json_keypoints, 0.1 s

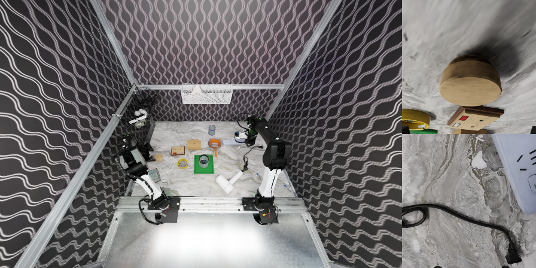R 399 -305 117, 4 -11 -99, 91 -41 8, 44. L 313 434 85, 17 -38 -91, 91 42 0, 92. Camera -126 58 887, 63 1 -78, 1 -100 -1
{"right": {"points": [393.6, -292.2, 236.5, 369.4, -291.6, 114.6, 427.9, -318.0, 119.9]}, "left": {"points": [292.1, 479.8, 193.7, 363.8, 457.7, 84.5, 261.7, 410.9, 84.7]}}

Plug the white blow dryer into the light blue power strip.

{"right": {"points": [409.2, -330.9, 228.1, 378.0, -339.0, 108.0, 439.8, -358.7, 110.8]}, "left": {"points": [292.1, 479.9, 193.8, 364.1, 457.9, 84.6, 261.5, 410.9, 84.8]}}
